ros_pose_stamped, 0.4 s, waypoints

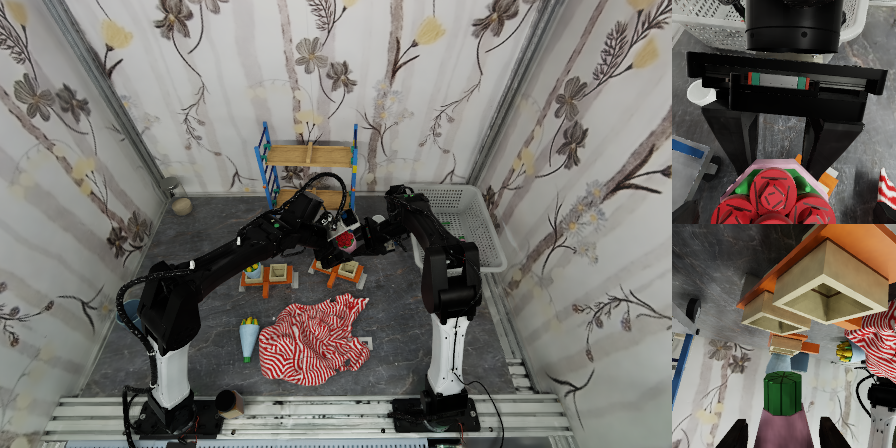R 401 -116 144, -4 78 -62, -97 -18 -16, 35. L 381 -90 190, 27 -71 -65, -96 -25 -11, 95. Camera -123 -67 891, 63 0 -77, -1 -100 0
right_pose: {position: {x: 0.4007, y: -0.1162, z: 0.1438}, orientation: {x: -0.712, y: 0.550, z: 0.284, w: 0.332}}
right_gripper: {position: 0.0353}
left_pose: {position: {x: 0.3811, y: -0.0896, z: 0.1905}, orientation: {x: 0.706, y: -0.573, z: 0.358, w: 0.210}}
left_gripper: {position: 0.0948}

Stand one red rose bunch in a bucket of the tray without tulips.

right_gripper: {position: 0.0237}
left_pose: {position: {x: 0.3891, y: -0.0967, z: 0.1878}, orientation: {x: 0.707, y: -0.569, z: 0.362, w: 0.211}}
left_gripper: {position: 0.0949}
